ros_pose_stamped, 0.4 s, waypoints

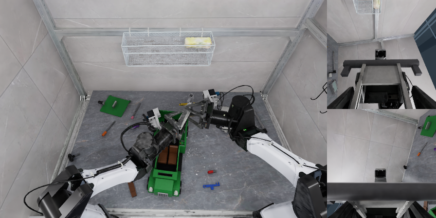R 336 -25 331, 27 96 -4, 19 -10 -98, 70. L 313 -8 328, 69 -70 21, -20 10 98, 87. Camera -111 65 899, 63 0 -78, 0 -100 0
right_pose: {position: {x: 0.3360, y: -0.0254, z: 0.3315}, orientation: {x: -0.722, y: 0.025, z: -0.166, w: 0.672}}
right_gripper: {position: 0.0697}
left_pose: {position: {x: 0.3131, y: -0.0078, z: 0.3279}, orientation: {x: 0.590, y: 0.218, z: 0.320, w: 0.709}}
left_gripper: {position: 0.0870}

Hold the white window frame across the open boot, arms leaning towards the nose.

right_pose: {position: {x: 0.3350, y: -0.0259, z: 0.3314}, orientation: {x: -0.719, y: 0.024, z: -0.160, w: 0.676}}
right_gripper: {position: 0.0291}
left_pose: {position: {x: 0.3131, y: -0.0078, z: 0.3259}, orientation: {x: 0.589, y: 0.219, z: 0.319, w: 0.709}}
left_gripper: {position: 0.0877}
